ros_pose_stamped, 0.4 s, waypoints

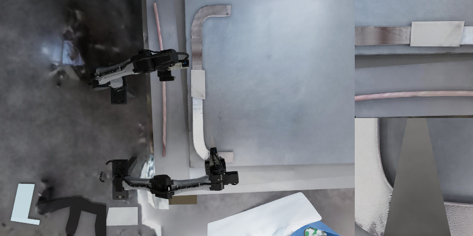R 487 -143 91, 6 45 -89, 99 9 11, 55. L 281 298 308, 48 2 -88, 1 -100 -2, 93. Camera 240 68 2000, 3 0 -100, 100 -2 3
right_pose: {position: {x: 0.4866, y: -0.1430, z: 0.0909}, orientation: {x: -0.645, y: -0.728, z: -0.191, w: 0.129}}
right_gripper: {position: 0.0546}
left_pose: {position: {x: 0.2806, y: 0.2983, z: 0.3079}, orientation: {x: -0.969, y: -0.001, z: -0.248, w: 0.009}}
left_gripper: {position: 0.0927}

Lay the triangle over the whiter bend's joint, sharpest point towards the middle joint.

right_pose: {position: {x: 0.4778, y: -0.1439, z: 0.0579}, orientation: {x: -0.627, y: -0.741, z: -0.170, w: 0.171}}
right_gripper: {position: 0.0507}
left_pose: {position: {x: 0.2808, y: 0.2984, z: 0.3078}, orientation: {x: -0.969, y: -0.001, z: -0.248, w: 0.008}}
left_gripper: {position: 0.0924}
